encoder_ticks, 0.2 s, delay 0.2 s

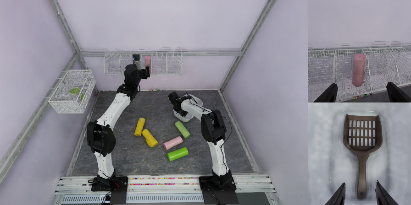R joints 26 129 103 -51 33 63, 474 -173 68, 42 -39 -82, -66 -75 2, 41. L joints -20 109 107 0 -6 -5, 567 126 412, 97 -22 -3, -22 -97 8, 76. Camera -118 58 896, 63 -1 -78, -1 -100 0
2343,3516,3224,1473,2422,2770,41,1820,3286,3266,2053,1975,1993,76

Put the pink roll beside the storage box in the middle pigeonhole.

2316,3438,3254,1395,2405,2722,42,1776,3224,3205,1913,2010,2020,76
